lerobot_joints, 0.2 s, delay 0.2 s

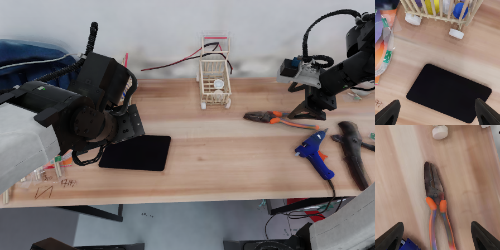R joints -21 112 89 -70 -24 -96, 356 -291 91, 10 40 -91, 96 -27 -1, 85. L joints -22 77 53 -48 -14 -38, 276 163 101, 37 11 -92, 32 -95 2, 94. Camera 57 4 545, 46 -3 -89, -3 -100 2
{"right_j1.pos": -20.9, "right_j2.pos": 111.7, "right_j3.pos": 88.6, "right_j4.pos": -70.1, "right_j5.pos": -24.5, "right_j6.pos": -95.5, "right_grip.pos": 91, "left_j1.pos": -21.7, "left_j2.pos": 76.5, "left_j3.pos": 52.9, "left_j4.pos": -48.2, "left_j5.pos": -13.5, "left_j6.pos": -38.1, "left_grip.pos": 100}

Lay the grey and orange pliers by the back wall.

{"right_j1.pos": -20.3, "right_j2.pos": 116.8, "right_j3.pos": 93.2, "right_j4.pos": -74.0, "right_j5.pos": -25.9, "right_j6.pos": -104.9, "right_grip.pos": 85, "left_j1.pos": -21.9, "left_j2.pos": 76.4, "left_j3.pos": 52.4, "left_j4.pos": -48.5, "left_j5.pos": -14.8, "left_j6.pos": -38.9, "left_grip.pos": 100}
